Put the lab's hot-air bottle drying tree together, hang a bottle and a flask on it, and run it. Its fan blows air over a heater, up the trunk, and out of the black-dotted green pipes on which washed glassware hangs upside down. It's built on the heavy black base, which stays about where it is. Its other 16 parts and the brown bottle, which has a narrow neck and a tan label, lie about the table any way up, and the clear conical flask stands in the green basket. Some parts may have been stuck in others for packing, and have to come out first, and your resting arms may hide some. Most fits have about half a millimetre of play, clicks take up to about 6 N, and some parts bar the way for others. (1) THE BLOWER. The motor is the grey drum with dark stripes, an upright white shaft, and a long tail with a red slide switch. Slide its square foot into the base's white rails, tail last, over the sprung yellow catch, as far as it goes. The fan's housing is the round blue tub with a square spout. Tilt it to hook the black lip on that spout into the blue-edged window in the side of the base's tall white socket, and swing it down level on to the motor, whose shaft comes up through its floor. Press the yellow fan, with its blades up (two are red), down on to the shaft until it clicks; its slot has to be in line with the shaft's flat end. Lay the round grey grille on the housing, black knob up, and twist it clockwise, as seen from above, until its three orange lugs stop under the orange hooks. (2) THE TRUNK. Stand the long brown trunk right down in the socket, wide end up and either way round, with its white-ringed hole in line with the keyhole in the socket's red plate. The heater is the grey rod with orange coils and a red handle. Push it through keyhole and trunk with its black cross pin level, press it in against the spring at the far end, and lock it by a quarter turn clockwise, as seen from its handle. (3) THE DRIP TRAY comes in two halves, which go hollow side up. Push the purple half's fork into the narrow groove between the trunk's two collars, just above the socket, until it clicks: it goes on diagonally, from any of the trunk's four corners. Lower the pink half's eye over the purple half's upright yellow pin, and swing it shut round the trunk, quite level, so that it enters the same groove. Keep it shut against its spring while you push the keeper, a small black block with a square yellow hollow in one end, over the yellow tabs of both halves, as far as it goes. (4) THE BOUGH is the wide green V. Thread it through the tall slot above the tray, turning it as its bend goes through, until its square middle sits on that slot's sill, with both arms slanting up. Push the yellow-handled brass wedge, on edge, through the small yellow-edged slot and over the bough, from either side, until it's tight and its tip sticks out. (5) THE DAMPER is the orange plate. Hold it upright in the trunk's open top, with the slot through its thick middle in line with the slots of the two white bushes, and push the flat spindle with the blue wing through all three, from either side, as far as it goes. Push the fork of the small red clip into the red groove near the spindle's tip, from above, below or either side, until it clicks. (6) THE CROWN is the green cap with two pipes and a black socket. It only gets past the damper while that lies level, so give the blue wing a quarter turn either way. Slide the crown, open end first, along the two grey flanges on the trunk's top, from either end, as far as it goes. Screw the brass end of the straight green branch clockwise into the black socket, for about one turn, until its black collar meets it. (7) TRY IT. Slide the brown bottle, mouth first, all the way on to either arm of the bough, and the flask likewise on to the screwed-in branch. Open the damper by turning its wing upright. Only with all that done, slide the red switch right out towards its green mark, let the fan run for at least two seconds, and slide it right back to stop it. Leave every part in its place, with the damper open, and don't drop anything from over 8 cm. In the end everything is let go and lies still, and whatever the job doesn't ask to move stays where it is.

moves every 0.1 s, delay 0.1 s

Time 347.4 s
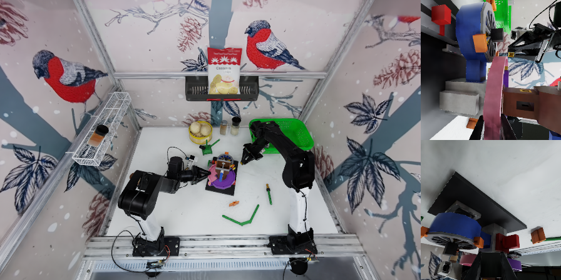C550 R546697380455587481554509416019 L500699363595523520524403499016

hold
hold
hold
hold
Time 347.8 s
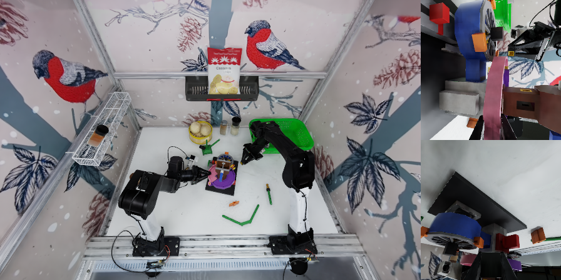C550 R546697380455587481554509416019 L500699363595523518524403498016

hold
hold
hold
L500500501500501500490
L502500500500503499490
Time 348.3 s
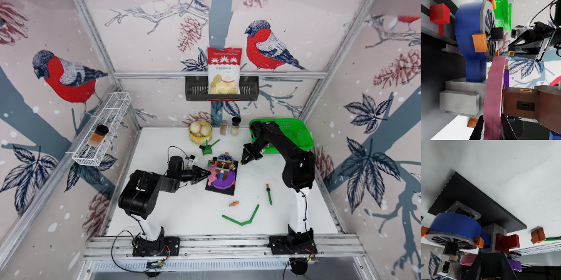C550 R546697380455587481554509416019 L500699363595523518524403498016

L503500500500505499490
L503500498500506498490
L502500498500504499490
L502500498
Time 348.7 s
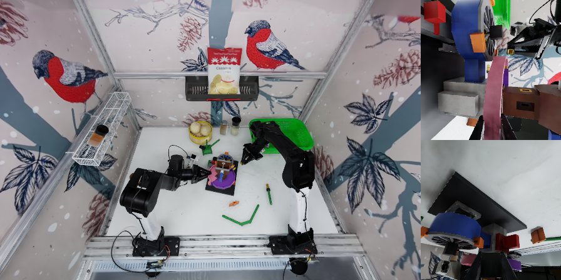C550 R546697380455587481554509416019 L501699364597522514522403497016

L501500498
L501500498
L501500498
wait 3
L502500499500504500490
L503500499500506500490
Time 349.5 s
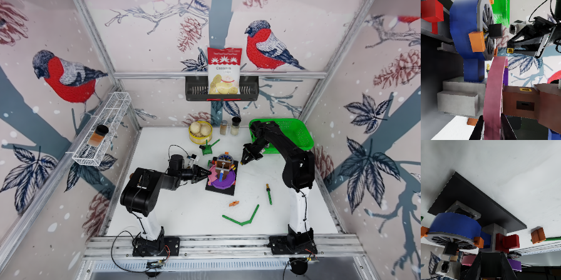C550 R546697380455587481554509416019 L501699363597522513522403497016

L503500499500507500490
L503501498500506501490
L503501498500506501490
L503501497500506500490
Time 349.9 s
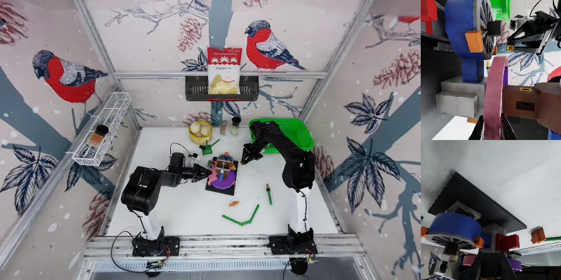C550 R546697380455587481554509416019 L501699364597523506523403495016

L502501497500505500490
L502501497
L501501497
L501501497
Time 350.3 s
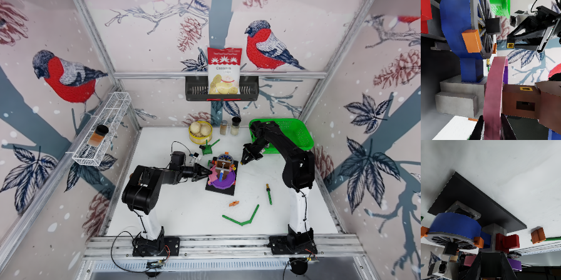C550 R546697380455587481554509416019 L502699364597523504523403494016

L501501497
L501501497
L501501497
L500501498
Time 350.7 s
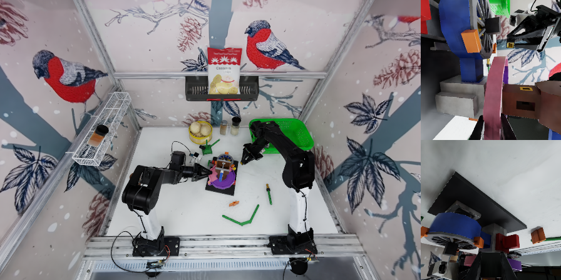C550 R546697380455587481554509416019 L502699364597523504523403494016

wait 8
R497502497498501500490
R494504494496501499490
R492506492494502498490
R491507490493502498490
R490508489493502498490
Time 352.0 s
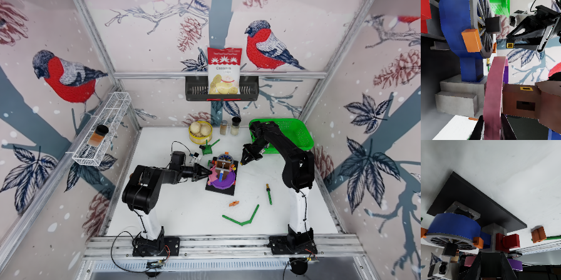C550 R544697379456587479552506415019 L501699364597523504523403494016

R491509489493502498490
R492509490494502498490
R492507492495501498490
R492506494497501499490
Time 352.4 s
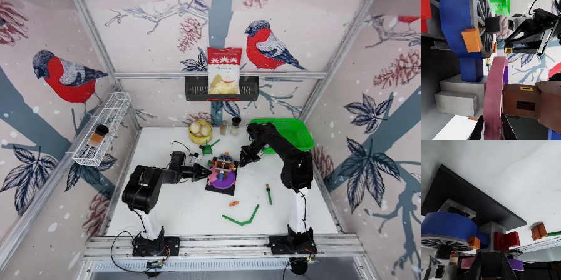C550 R542698376457587476552502414019 L501699364597523504523403494016

R493505495
R494505496
R494502497
R493500498
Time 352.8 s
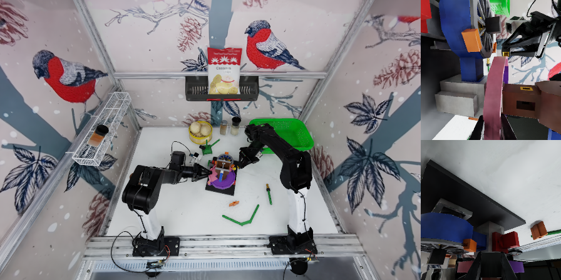C550 R541700375458587475551500414019 L501699364597523504523403494016

R493500498
R493499498
R493499498
R495498498
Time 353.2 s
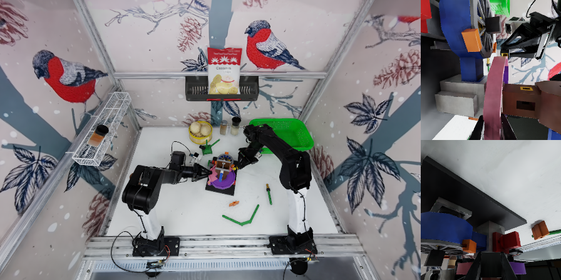C550 R540700375458587474551499414019 L501699364597523504523403494016

R496498499
R497498499
R497498500
R497498500
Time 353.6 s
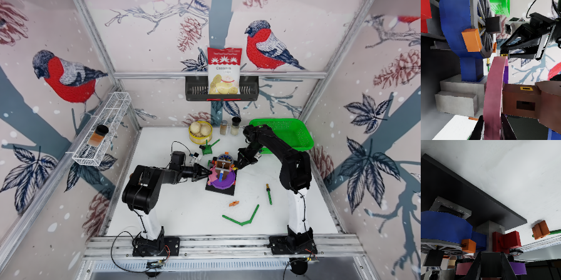C550 R539700374458587475551500414019 L501699364597523504523403494016

R497498500
R497498500
R498498500
hold
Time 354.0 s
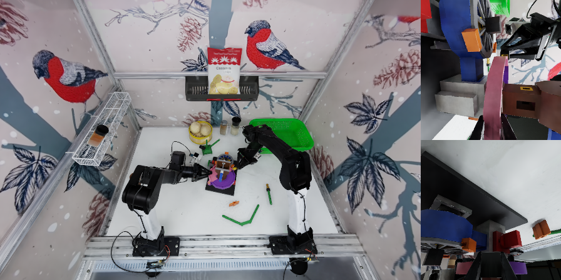C550 R539700374458587475551500414019 L501699364597523504523403494016

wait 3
R499500500499500501490
R498500499
R497500499499499501490
R497500499
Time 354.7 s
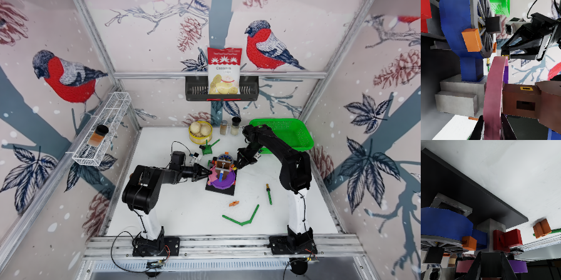C550 R538699374457587475551500414019 L501699364597523504523403494016

R496501499
R496501498499499501490
R496501498
R496501498
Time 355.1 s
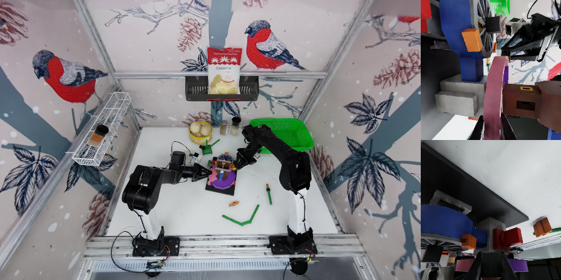C550 R537699374456586474551500414019 L501699364597523504523403494016

R496501498
R495502498
R495501498
R495501497
R496501497
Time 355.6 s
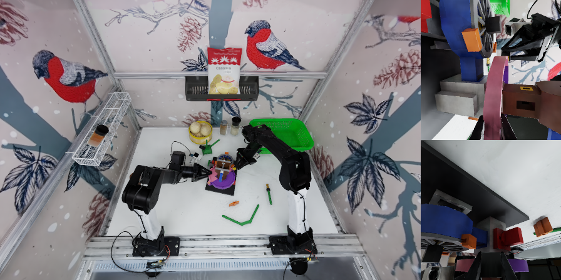C550 R537699374456586474551500414019 L501699364597523504523403494016

R496501497
R496501497
R496501497
R496501497
R497501497
R497501498
hold
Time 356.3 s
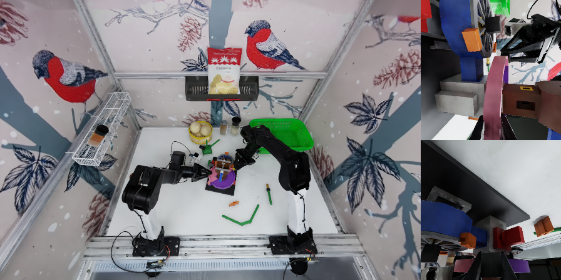C550 R535699373457586474553501415019 L501699364597523504523403494016

R503501501
R503501501
R503500501
R502501501
hold
R500501499
R498500499
R497501498
R497501498
R497501498
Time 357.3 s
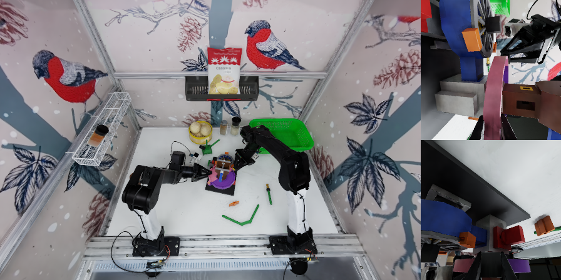C550 R535699372456586473552500414019 L501699364597523504523403494016

R496501498
R495501497
R495500497
R495500497
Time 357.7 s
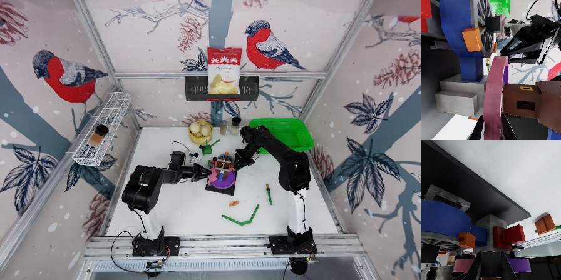C550 R535700372455585473551500414019 L501699364597523504523403494016

R495500497
R495500497
R495500497
R495500497
R496500498
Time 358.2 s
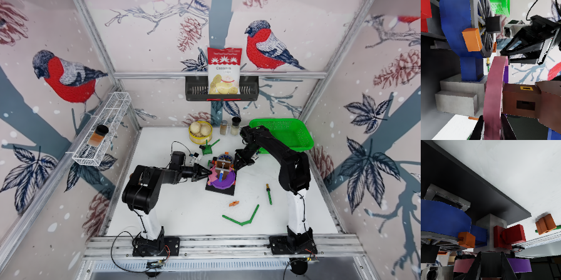C550 R534700372456586473551500414019 L501699364597522504523403494016

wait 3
R500500500
hold
R500500500500500500514 L500500500500500500516
R500500500500500500514 L500500500500500500516
